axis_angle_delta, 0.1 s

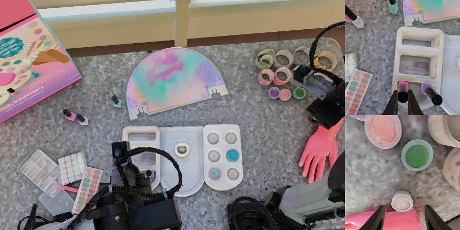R 235 -390 33, -1 0 -100, 62 -79 -1, 54. L 120 89 81, 57 2 -82, 2 -100 -1, 14. Camera 56 -4 815, 25 -2 -97, -9 -100 0

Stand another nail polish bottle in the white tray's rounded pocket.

right position: -0.2 0.1 -1.3; rotation: -0.30 -0.20 0.93 1.0; gripper: 5.5
left position: 0.2 -0.1 -0.5; rotation: -0.92 0.40 0.01 0.6; gripper: 0.8
